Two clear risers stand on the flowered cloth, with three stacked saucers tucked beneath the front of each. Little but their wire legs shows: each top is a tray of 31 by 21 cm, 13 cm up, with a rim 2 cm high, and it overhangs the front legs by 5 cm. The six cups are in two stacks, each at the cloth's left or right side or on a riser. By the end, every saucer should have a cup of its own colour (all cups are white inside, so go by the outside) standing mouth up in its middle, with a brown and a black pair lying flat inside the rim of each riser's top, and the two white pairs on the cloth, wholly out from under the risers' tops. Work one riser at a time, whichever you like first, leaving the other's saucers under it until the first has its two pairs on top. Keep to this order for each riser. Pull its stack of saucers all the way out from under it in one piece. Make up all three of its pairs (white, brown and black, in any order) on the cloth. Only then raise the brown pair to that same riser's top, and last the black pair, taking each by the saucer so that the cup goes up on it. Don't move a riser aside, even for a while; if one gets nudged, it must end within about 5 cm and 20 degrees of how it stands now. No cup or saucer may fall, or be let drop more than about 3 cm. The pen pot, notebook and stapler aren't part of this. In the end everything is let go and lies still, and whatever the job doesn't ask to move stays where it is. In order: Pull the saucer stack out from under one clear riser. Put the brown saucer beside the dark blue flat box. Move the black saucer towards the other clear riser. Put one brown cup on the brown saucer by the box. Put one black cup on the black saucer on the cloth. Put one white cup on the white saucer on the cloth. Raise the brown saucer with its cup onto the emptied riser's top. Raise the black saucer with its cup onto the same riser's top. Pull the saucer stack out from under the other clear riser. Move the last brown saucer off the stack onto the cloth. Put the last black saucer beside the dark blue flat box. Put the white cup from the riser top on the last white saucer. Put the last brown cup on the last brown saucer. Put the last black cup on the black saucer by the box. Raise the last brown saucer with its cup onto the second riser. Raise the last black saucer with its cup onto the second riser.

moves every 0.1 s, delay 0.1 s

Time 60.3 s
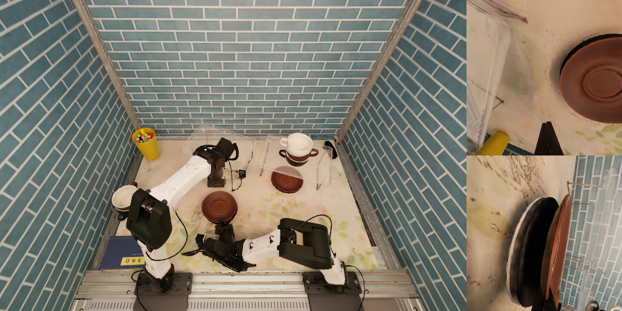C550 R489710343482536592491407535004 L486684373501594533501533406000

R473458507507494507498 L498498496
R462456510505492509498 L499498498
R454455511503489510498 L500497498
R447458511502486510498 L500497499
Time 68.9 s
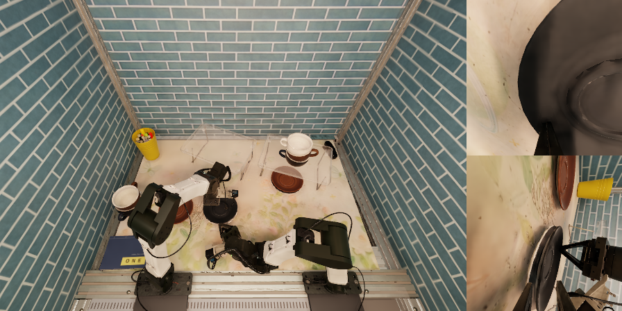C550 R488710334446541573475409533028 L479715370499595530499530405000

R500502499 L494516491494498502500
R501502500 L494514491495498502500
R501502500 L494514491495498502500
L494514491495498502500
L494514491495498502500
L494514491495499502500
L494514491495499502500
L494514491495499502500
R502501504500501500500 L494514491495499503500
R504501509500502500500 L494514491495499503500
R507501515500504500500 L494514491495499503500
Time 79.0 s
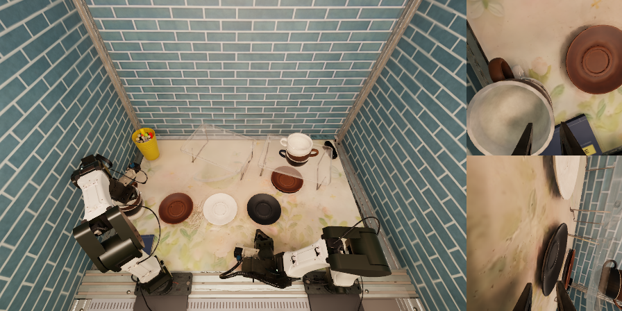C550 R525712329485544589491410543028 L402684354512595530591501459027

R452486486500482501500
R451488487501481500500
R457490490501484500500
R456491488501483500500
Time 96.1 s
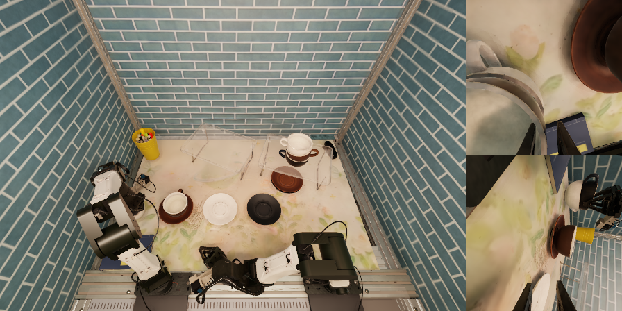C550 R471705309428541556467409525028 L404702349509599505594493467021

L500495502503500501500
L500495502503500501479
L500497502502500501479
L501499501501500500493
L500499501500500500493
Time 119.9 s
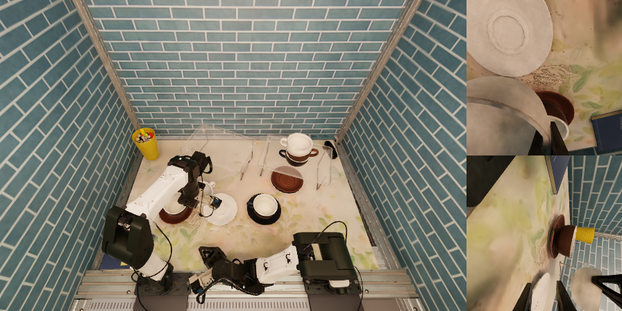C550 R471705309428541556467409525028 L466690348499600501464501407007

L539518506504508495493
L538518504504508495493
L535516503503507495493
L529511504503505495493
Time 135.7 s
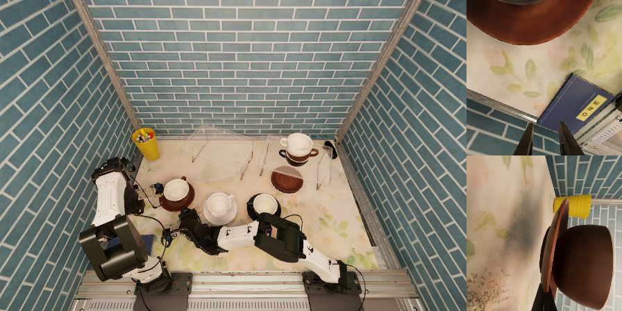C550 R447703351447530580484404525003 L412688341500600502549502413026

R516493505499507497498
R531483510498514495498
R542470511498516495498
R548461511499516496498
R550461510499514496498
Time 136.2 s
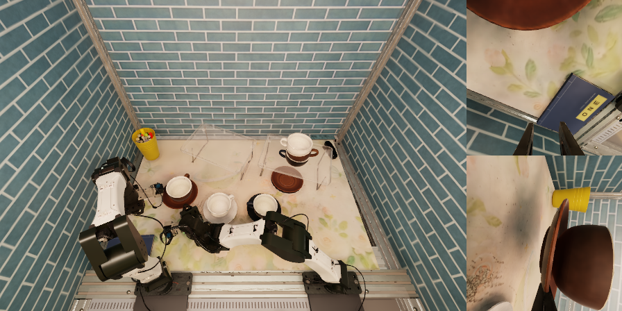C550 R452695352452532582483405527003 L412688341500600502549502413026

R549468511498512494498
R549476515497510492498
R547481516496509490498
R546486523495510490498
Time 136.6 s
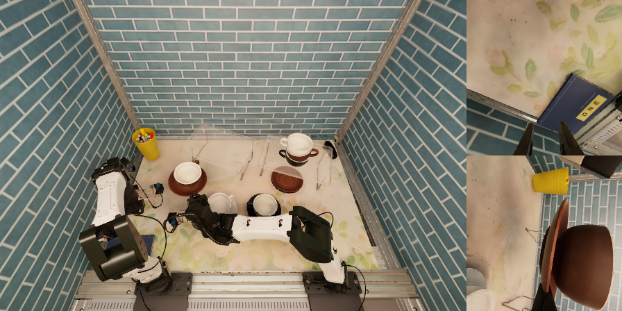C550 R463675355457530585489404527003 L412688341500600502549502413026

R544487527495510490498
R540495532495511492498
R536497534496510494498
R528500529497508496498
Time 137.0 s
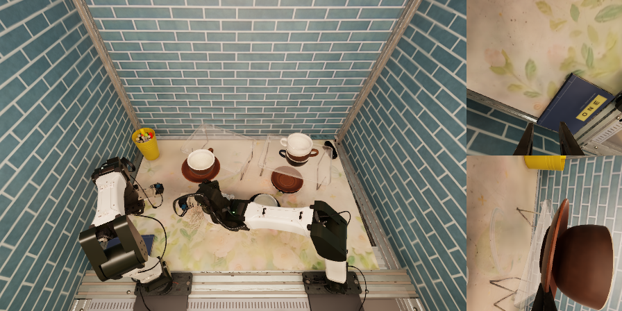C550 R475667364467533588488406531003 L412688341500600502549502413026

R526504529497508497498
R525505530497508498498
R521505527497507498498
R523507531497509498498
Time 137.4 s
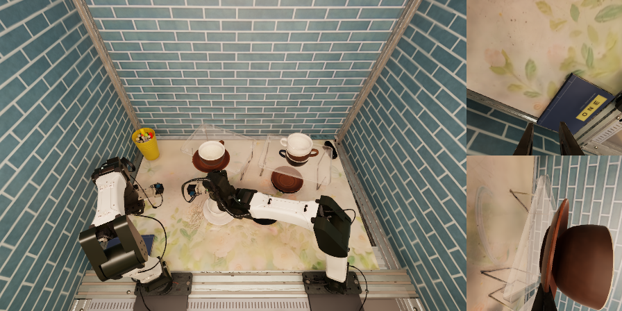C550 R483666374474535590489406533003 L412688341500600502549502413026

R524510534497510499498
R521513530497509499498
R521522532497509498498
R518530531497508497498
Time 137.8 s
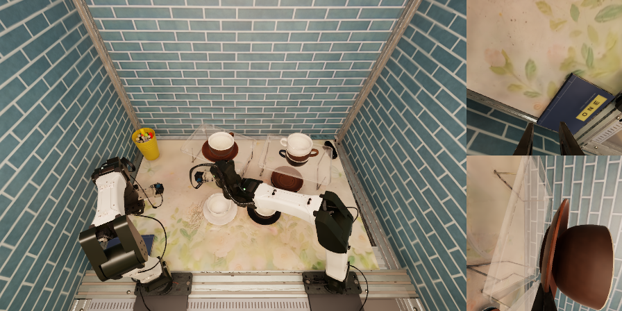C550 R492663385482534592495406534003 L412688341500600502549502413026

R515534529497507497498
R507533522497505497498
R503534519497504497498
R501533517497504497498
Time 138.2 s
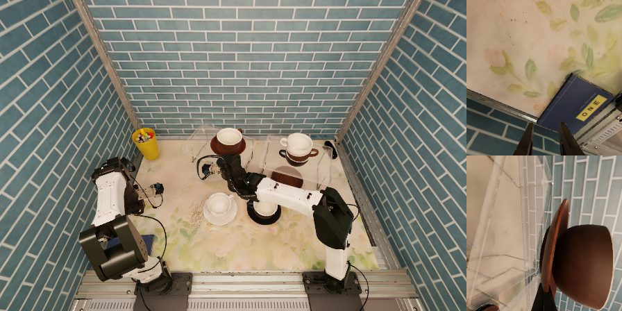C550 R497665392488534593496406534003 L412688341500600502549502413026

R502531518498504497498
R501529517498503498498
R503528517498503498498
R503526516498503498498
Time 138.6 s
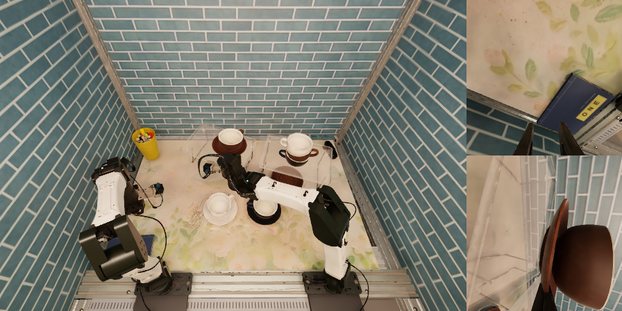C550 R498668395489535593497406535003 L412688341500600502549502413026

R502527514498503497498
R500527513498503497498
R500528513498503497498
R500527512498502497498
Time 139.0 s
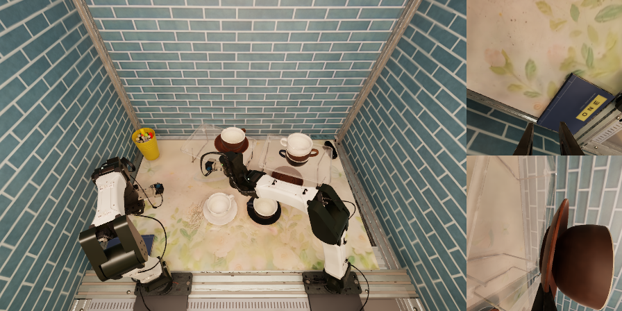C550 R500669398491535593498406535003 L412688341500600502549502413026

R500525510498502497498
R499524508498502497498
R498524507498501497498
R497524506498501497498
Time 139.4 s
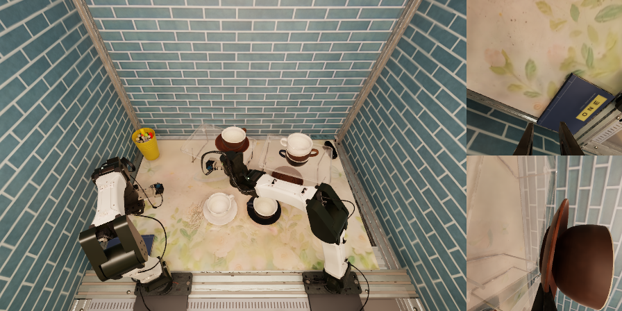C550 R501669399491535593498406535003 L412688341500600502549502413026

R497524506497501497498
R498523505497501496498
R500517503498501497498
R502507501
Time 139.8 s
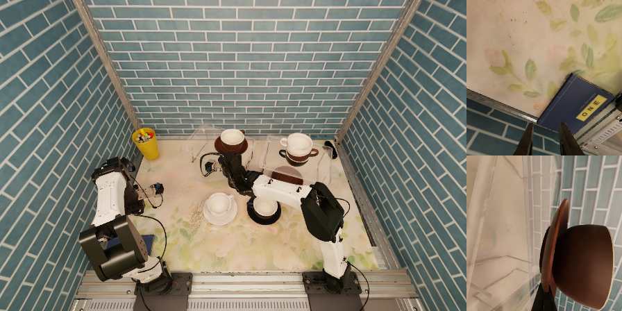C550 R499676400492537593496407537003 L412688341500600502549502413026

R503499500
R502497500
R502497500
R502497499
R502497499
R503503499499501500498 L515501504504502500500
R505509499498502500498 L529502507509504501500
R507514498497503500498 L541503509513506501500
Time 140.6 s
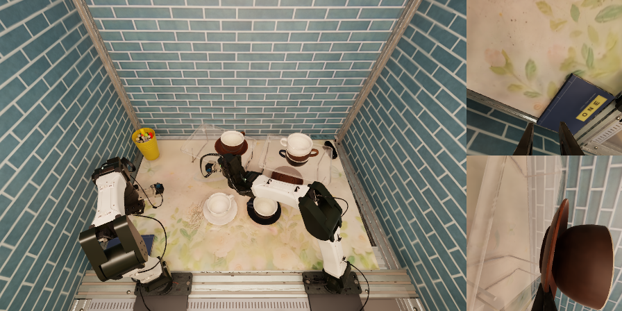C550 R499676400493537593496407537003 L413689341500600503549503413026

R508517499496503500498 L546501509515507500500
R508520498495503499498 L545500510516507498500
R509523498495503498498 L545502510514507497500
R507525498496502498498 L546502510514508496500
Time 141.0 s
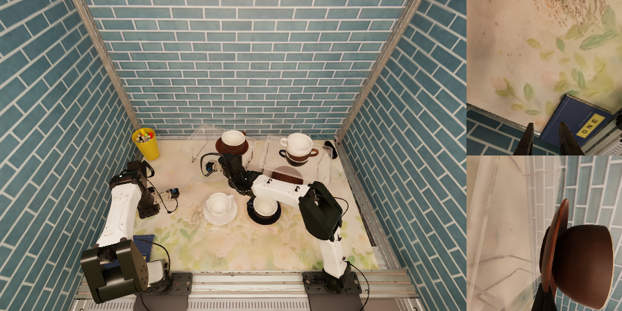C550 R500676401493537593498407537003 L428689341500599515538513409026

R505525498497501499498 L546502510515509496500
R503526498 L543501509515508496500
R503527498497501499498 L543501509516508496500
R502529498496500498498 L544500510517508496500
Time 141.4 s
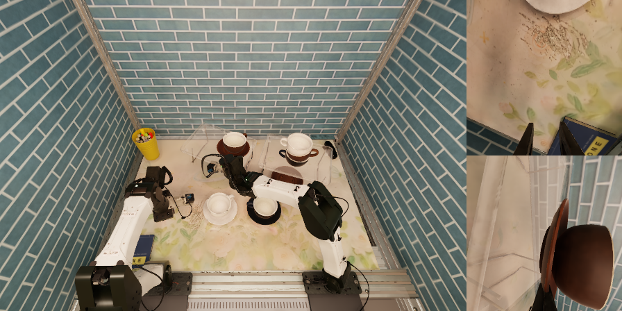C550 R501679401494538592498408538003 L442690341505596526527524407026

R502530497496500497498 L539500510516506496500
R503539494492499494498 L538499511517505496500
R504547491490498492498 L539499513519505496500
R505547490489498492498 L535499512518505496500
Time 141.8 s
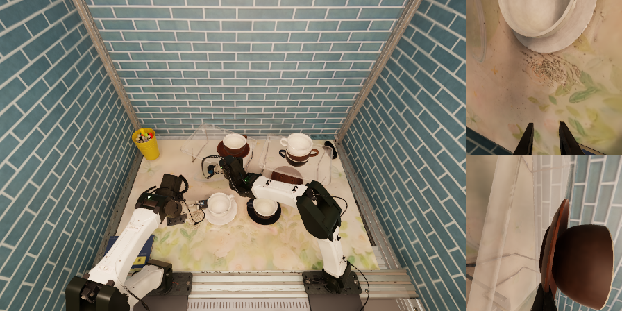C550 R501681401495539592497408539003 L456691341512592537516535408026

R506545490489498492498 L537497512519504495500
R506542490490499492498 L539496513520504494500
R506543490489498492498 L538496513519503494500
R506543490489498492516 L540496512520503493500
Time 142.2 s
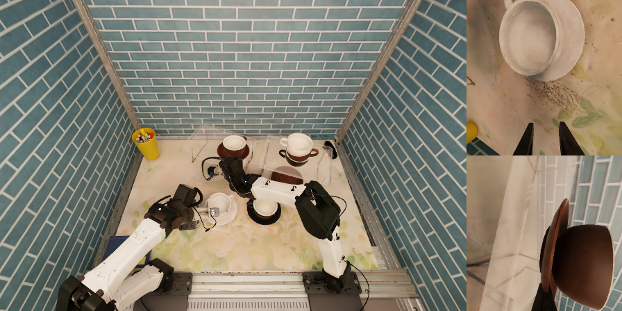C550 R502683401495540591496409540003 L470693339521586547506547412026

R506543490489499492516 L541494512521503492500
R506543490489499492512 L542494510522503492500
R508547487483499490500 L544493510522503491500
R509548486478499489500 L545492510522502491500
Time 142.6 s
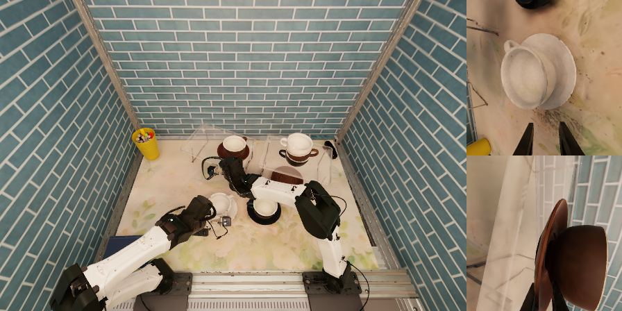C550 R501683401494540591498408540018 L482696338529577557499559419026

R510549484473498488500 L546494510522502491500
R511549484472498487500 L546496508522501491500
R512548483472498488500 L546497507522501491500
R512547482473498488500 L543495507521501491500
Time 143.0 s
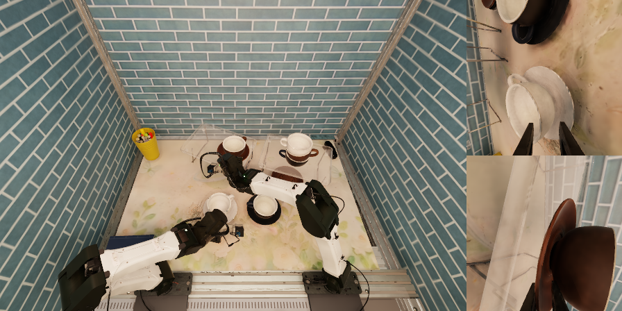C550 R501684401495550587497413550018 L494700336534569563493569428026

R513547482472499489500 L542497506521501492500
R513546481471499489500 L542500505521502493500
R513544480473499489500 L537499504519502494500
R514542480473499489500 L536499501519503494500
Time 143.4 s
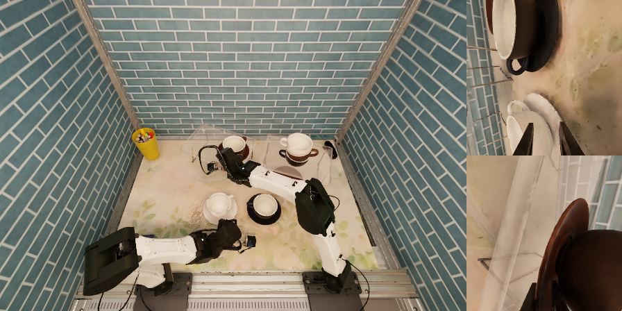C550 R501686402496560580497420560018 L506706334538561570486578439026

R513540480473499490500 L538497500520504493500
R512539481475499490500 L534497499517504493500
R512539477480498490500 L533502498517504495500
R512538473484498490500 L534502498519505496500
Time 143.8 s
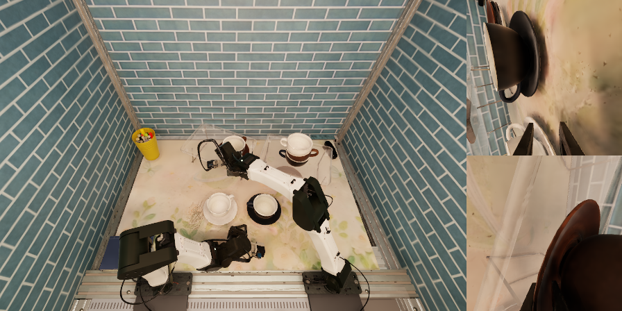C550 R501687402496569572497428569018 L516713332542552574479585452026

R511537474486497490500 L529499499516504495500
R512535475486498490500 L525493509512501494500
R514535475486498490500 L521486520508498491500
R515527468486498489500 L515488518505497493500
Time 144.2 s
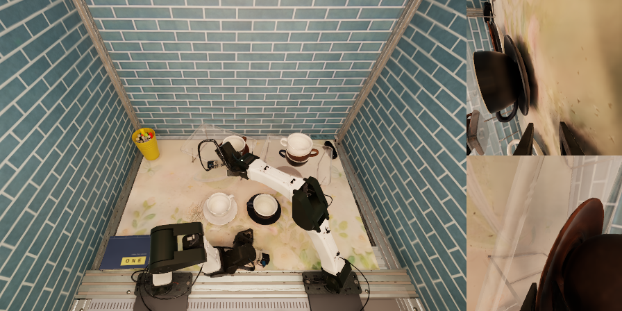C550 R502688402497569572497428569018 L522717331545547576474588461026

R516519461487499488500 L509490513504498494500
R516511457488499489500 L507490505503500494500
R514502455489498490500 L508491503503500494500
R513496456491498492500 L506492502502500495500
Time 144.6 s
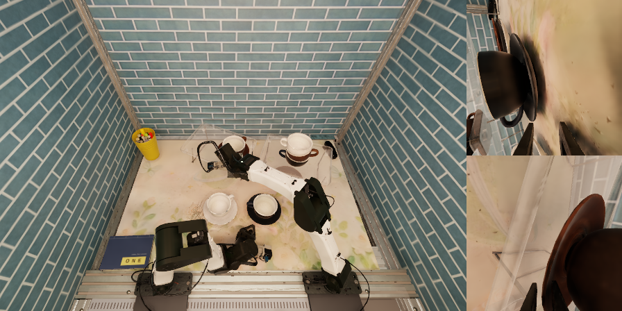C550 R502687399498570572497428570018 L523717334545545578475589463026

R512491459493499493500 L506493502502499495500
R511483464495500495500 L505493502502499496500
R510477468497500497500 L504494502502499496500
R510482472497500496500 L502496502
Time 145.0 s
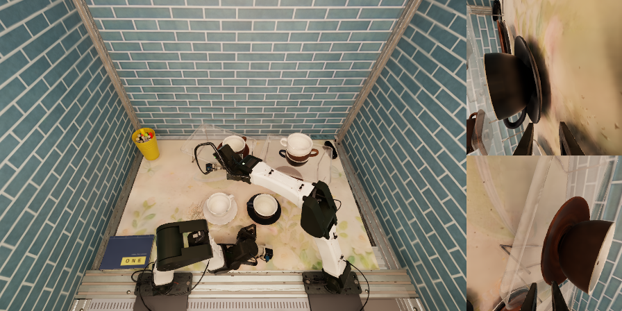C550 R501678392495568573499427568018 L525716335546543578478591464026

R524487474494500494482 L501497501
R539493475491500492482
R550498474488501490495
R555500472487501489500
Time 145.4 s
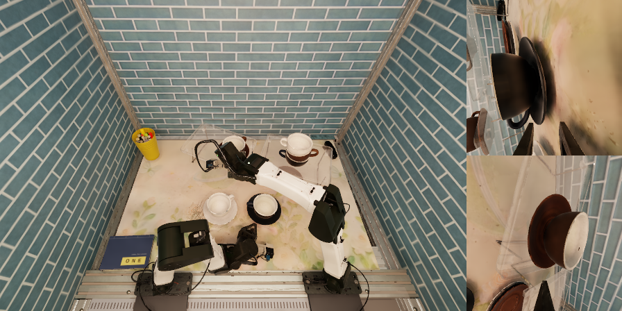C550 R506668388494565576502424565000 L525715335546540579480591465026

R555502471487502489500
R554505468487501489500
R540511470487500490500
R541510470488500491500
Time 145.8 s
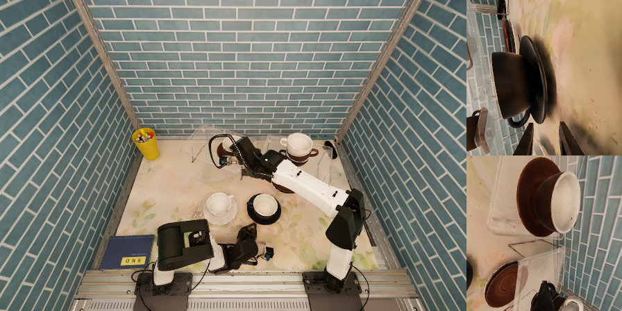C550 R518661386498566575505425566000 L525714335546540579481592465026

R543510470488501491500
R550509467488502491500
R540509472488501492500
R540508471489501493500
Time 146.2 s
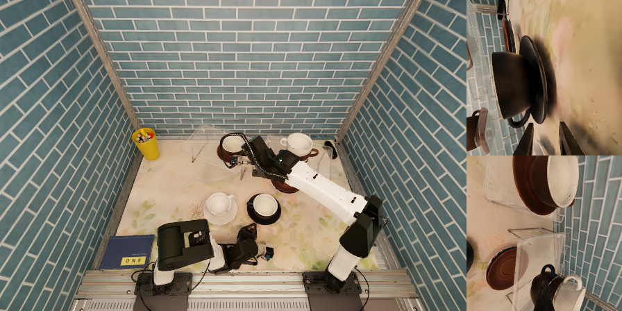C550 R530656382501566575507425565000 L525714335546540579481592465026

R542510470489502493500
R547512468488502492500
R540512471489501492500
R534512473489501493500
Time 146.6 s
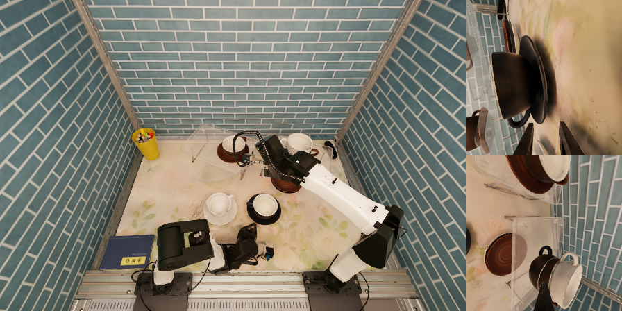C550 R540651378504565576512424564000 L525714335546540579481592465026

R529516474489500492500
R528519475488500492500
R527520475488500492500
R524519476488499492500
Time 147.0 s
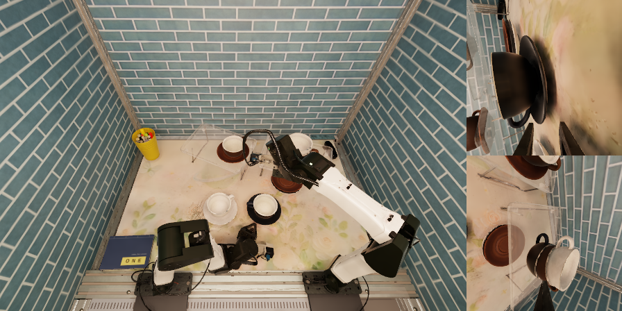C550 R545649376505564577514423563000 L525714335546540579481592465026

R521520477488499492500
R519521479488499492500
R518522479488499491500
R518522479488498491500
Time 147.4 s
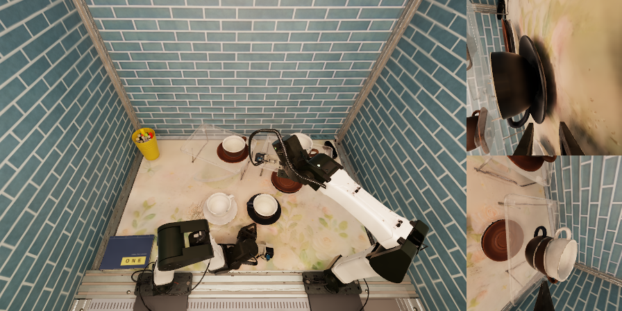C550 R549647375506563577516423562000 L525715335546541579480591465026

R519522479488498491500
R517522480488498492500
R514522481488498492500
R510524482488498492500
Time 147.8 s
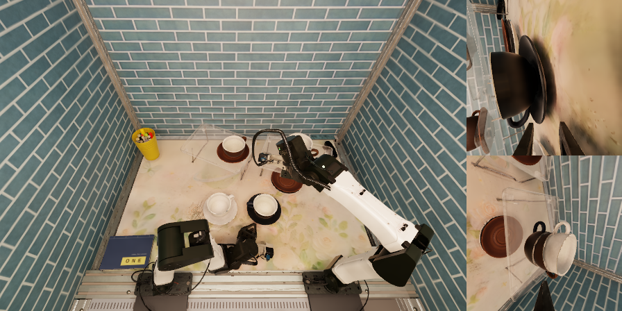C550 R552646374507563578517422561000 L525715335546541579480591465026

R509525482487497491500
R509525483487497491500
R509525483487497491500
R508523484488498492500
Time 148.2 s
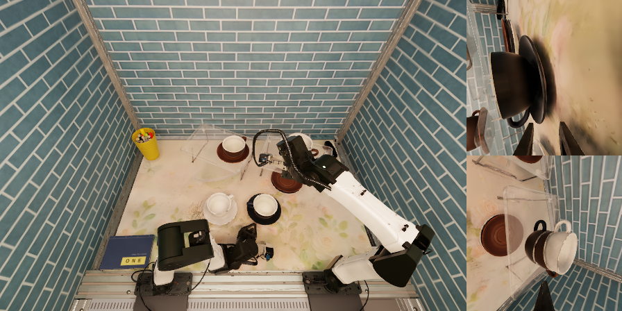C550 R552647373508564577515423562000 L525715335546541579480591465026

R507519486490498494500
R505513490493499496500
R503508493495499497500
R502503496
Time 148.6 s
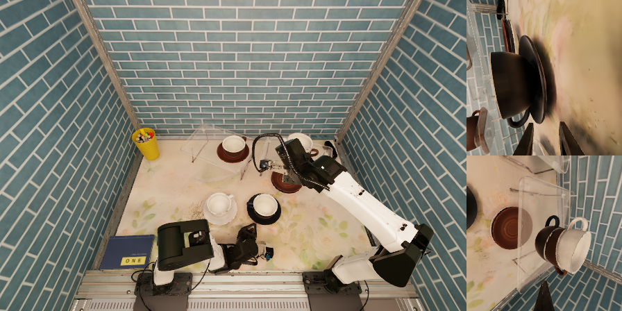C550 R554652370510569571510428569000 L525715335546541579480591465026

R501501498
hold
R499498501
R499498501
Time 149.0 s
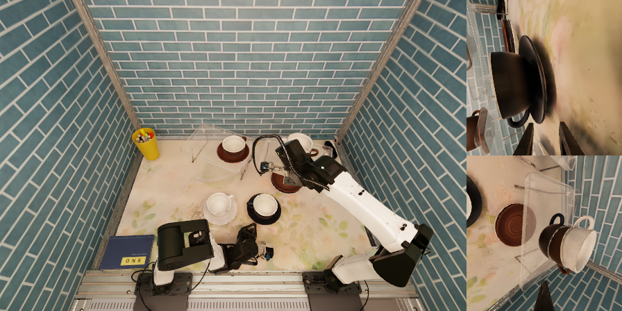C550 R554653369511571570509429570000 L525715335546541579480591465026

R499498501
R499498501
R500498501
R500498501
R500498501
R499498501
R500498501
R500498501
R499498501
R499498501
R500498501
R500498501 L503502506500501501500
R500498501 L506505512501502503500
R499498501 L509506516501502503500
L508507517
L509504515
L511502514
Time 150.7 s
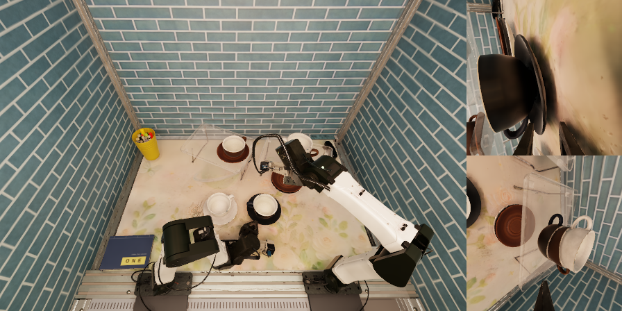C550 R554652369510570570510429570000 L527717340545542579477591465026

L510502514
L509502514
L506497510501500498488
L505491506501500498488
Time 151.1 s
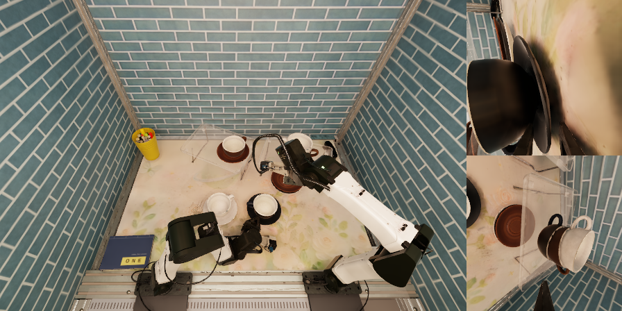C550 R554652369510570570510429570000 L529718344545542579477591465021

L504487504501500497488
L504484503502500496495
L504483504502500496495
L504480504502500495500
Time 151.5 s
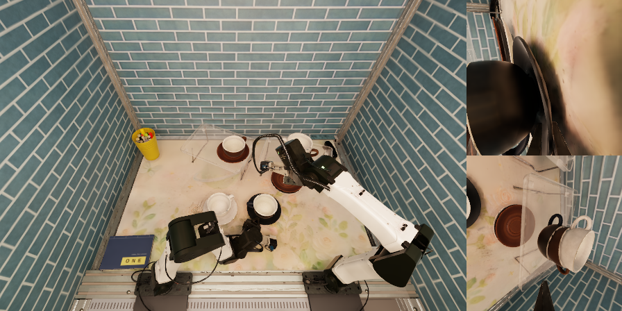C550 R554652369510570570510429570000 L530718344545543579476590464008

L504480504503500495493
L505480504503499494495
L504484504502499495500
L502489503501500497500
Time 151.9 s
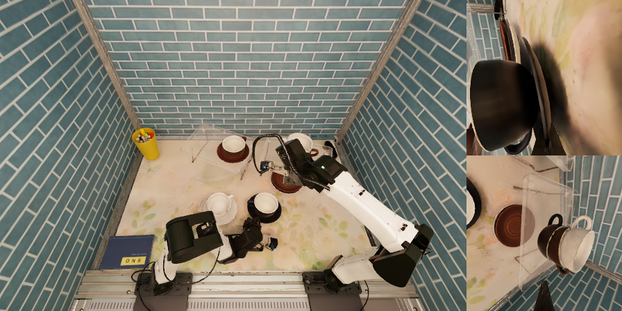C550 R554652369510570570510429570000 L530716345545541579478591465003

L502489503501500497500
L502489503501500497498
L502482504505498492498
L501476504509496488498
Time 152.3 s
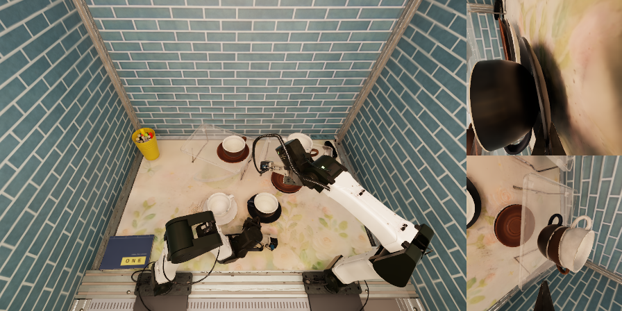C550 R554652369510570570510429570000 L530716345545541579477591465003

L503467504513496484498
L505458505516495480498
L505456506517495480498
L505455505517495480498
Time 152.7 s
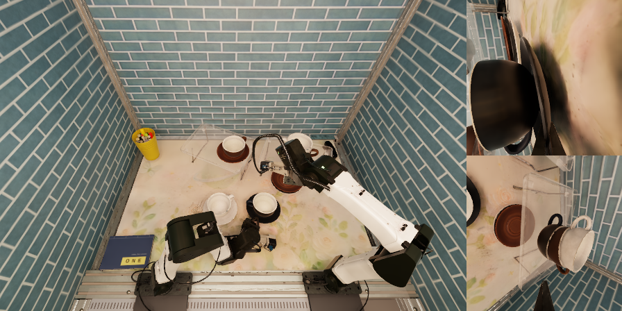C550 R554652369511570570510429570000 L529715345546538580479593469003

L503454504513496483498
L501453504510495487498
L502449505508496488498
L504442505507496487498
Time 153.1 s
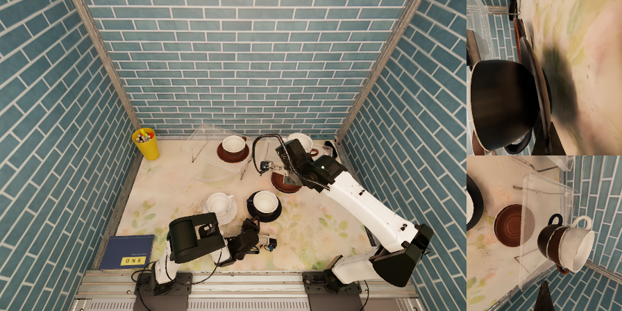C550 R554652369511570570510429570000 L529712344547532582481595474003

L501439502505497487498
L496441498503499489498
L489441495502500490498
L484443493502502491498
